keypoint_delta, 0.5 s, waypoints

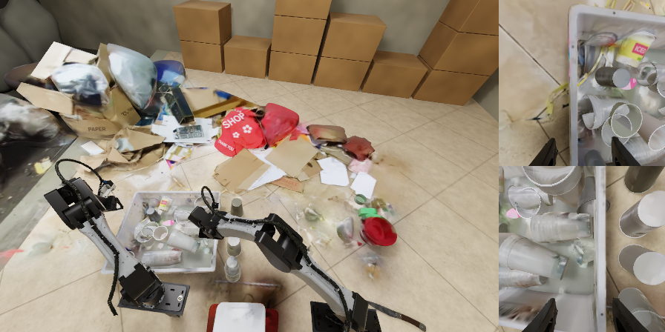R -142 862 403, -20 91 37, 98 20 3, 52. L -615 876 521, 18 93 32, 98 -20 5, 51. Camera 1104, 2 73 68, 100 -3 0

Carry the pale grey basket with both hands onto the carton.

R501505500504502501504500500 L503486495503501495494501495
